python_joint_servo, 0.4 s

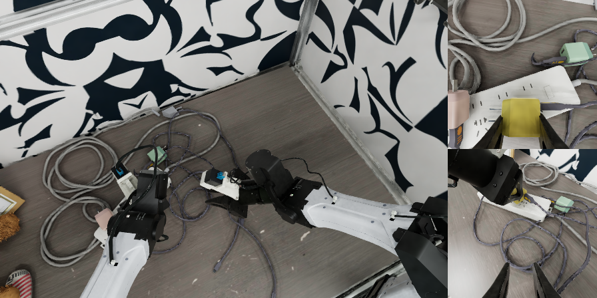R joints 19 98 51 10 -30 -20, 390 -78 98, 47 70 -53, 83 -56 -1, 29. L joints -34 122 93 -31 -26 -38, 474 85 70, 62 12 -78, 19 -98 0, 42. Camera 164 -9 776, 43 -20 -88, -45 -89 -1
right.servo_j([0.338, 1.711, 0.887, 0.168, -0.527, -0.356])
right.gripper.move(0.029)
left.servo_j([-0.588, 2.138, 1.625, -0.536, -0.451, -0.668])
left.gripper.move(0.042)

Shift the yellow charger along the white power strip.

right.servo_j([0.331, 1.720, 0.887, 0.186, -0.554, -0.359])
right.gripper.move(0.030)
left.servo_j([-0.588, 2.142, 1.624, -0.551, -0.460, -0.669])
left.gripper.move(0.000)
